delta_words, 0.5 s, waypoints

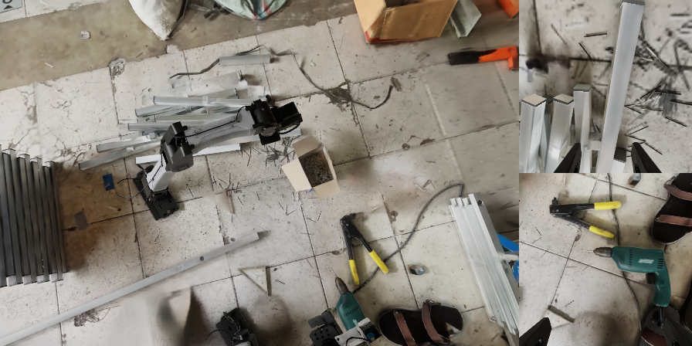R 206 859 -234, 41 87 27, 54 1 -84, 95. L 34 1049 360, 7 97 25, 27 22 -94, 44. Camera 1169, 0 98 19, 100 0 0

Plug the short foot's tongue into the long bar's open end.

L right 32 down 38 away 3 tipaway 1 cw 3 tipleft 7 close 1
